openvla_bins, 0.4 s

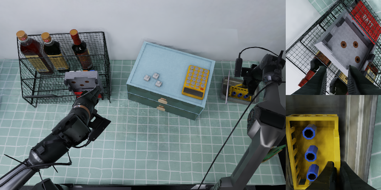R 467 -43 983, 2 32 95, 26 -92 30, 5. L -180 7 713, -7 -35 93, -65 73 22, 19. Camera 937, 1 -43 -90

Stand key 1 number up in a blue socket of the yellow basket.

128 128 128 128 128 128 0 155 117 135 122 157 77 51
